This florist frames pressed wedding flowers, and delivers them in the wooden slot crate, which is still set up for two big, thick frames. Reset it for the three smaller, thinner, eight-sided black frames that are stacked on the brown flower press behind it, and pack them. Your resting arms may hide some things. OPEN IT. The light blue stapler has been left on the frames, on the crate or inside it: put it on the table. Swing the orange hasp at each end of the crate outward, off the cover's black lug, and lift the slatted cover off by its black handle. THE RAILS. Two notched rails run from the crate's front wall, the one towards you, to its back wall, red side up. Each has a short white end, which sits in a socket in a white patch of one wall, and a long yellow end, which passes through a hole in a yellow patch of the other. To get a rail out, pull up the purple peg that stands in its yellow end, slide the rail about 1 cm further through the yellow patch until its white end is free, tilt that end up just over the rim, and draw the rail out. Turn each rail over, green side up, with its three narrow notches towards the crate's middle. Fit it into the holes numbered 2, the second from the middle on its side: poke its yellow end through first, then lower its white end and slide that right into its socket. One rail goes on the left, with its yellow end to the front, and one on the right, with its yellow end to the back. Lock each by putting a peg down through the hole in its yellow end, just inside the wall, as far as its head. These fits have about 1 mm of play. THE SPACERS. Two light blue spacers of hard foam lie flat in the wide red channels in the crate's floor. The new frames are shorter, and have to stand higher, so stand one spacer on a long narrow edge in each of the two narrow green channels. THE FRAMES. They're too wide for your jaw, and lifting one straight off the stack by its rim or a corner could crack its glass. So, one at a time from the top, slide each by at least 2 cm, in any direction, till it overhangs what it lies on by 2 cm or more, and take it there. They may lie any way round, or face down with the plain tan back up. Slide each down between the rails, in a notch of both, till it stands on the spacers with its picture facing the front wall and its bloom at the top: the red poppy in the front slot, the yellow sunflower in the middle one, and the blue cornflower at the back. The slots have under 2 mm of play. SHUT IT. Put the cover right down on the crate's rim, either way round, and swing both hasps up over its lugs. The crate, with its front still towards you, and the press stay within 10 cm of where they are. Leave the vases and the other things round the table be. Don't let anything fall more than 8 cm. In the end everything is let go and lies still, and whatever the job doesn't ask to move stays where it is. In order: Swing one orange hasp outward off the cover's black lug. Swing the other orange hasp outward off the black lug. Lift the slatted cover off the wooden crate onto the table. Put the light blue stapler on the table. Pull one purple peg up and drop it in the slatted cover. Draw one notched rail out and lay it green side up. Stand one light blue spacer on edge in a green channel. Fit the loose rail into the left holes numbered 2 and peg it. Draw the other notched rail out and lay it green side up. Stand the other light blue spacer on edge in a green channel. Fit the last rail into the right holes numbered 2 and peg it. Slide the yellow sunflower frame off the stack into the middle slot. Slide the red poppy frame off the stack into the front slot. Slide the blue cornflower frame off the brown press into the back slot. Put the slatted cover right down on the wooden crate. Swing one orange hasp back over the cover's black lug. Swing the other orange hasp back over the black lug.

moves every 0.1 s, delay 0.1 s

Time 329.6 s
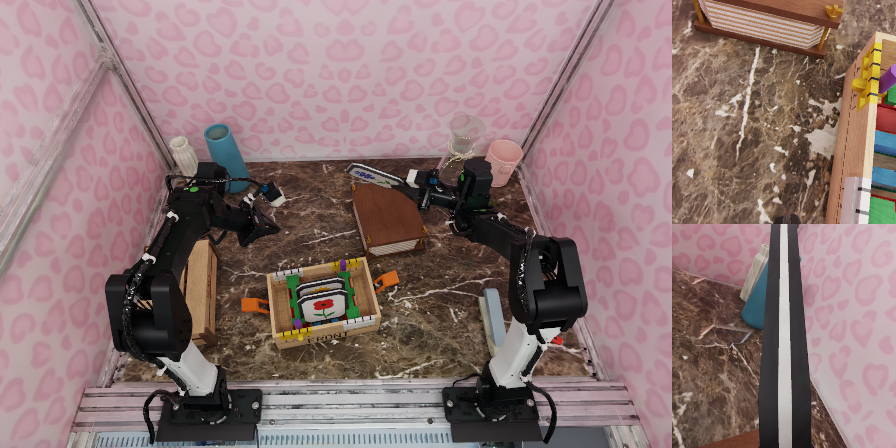C556 R530680398411510545538462584012 L464691373571568521533494406003

R486486475473506508490 L500475505510500497500
R487487474473506508490 L500488504506500498500
R488488474473506508490 L499498504
R490489473473507508490 L499502503
R491491472473507508490 L499503502
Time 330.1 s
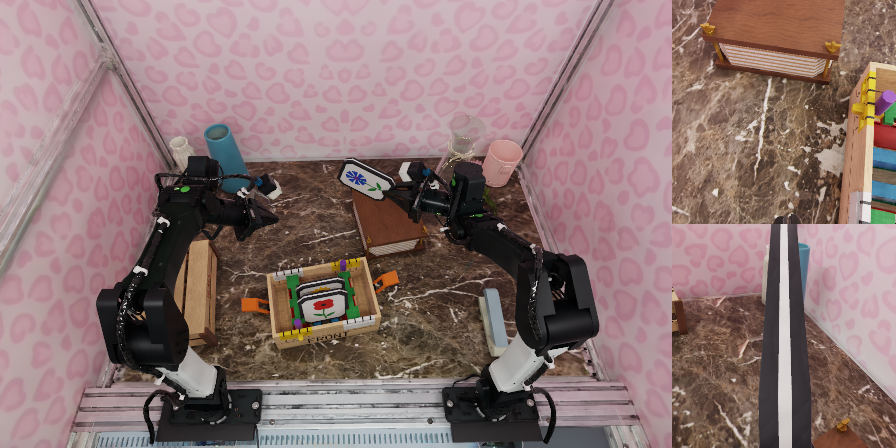C556 R524678390413518546546495589012 L464684374573563527533502406003

R492491473475507508490 L500504501
R494491475478507507490 L500504500
R495492479482506506490 L500504500
R498493484488504505490 L500504500
R498493486491503504490 L500504499
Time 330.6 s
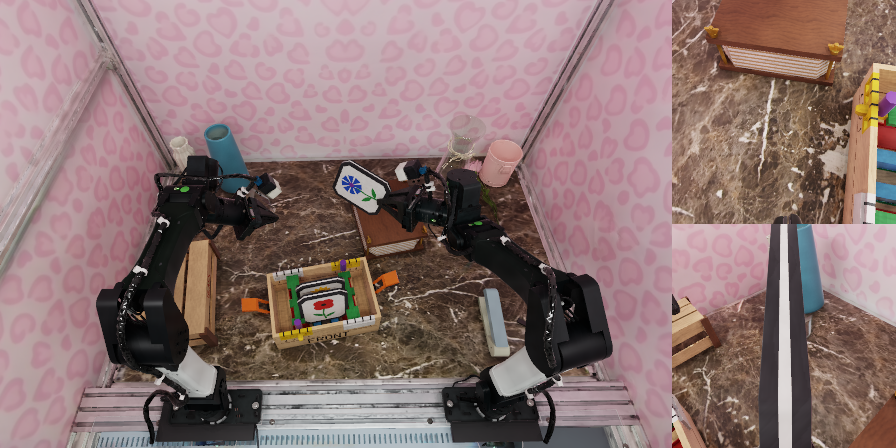C556 R521678382415525547552520583012 L464684374573563528533503406003

R499493486492503504490 L500504499
R497490484493503504490 L500504499
R497488482493502504490 L500504499
R497487483494502504490 L500504499
R498489485495502503490 L500504499
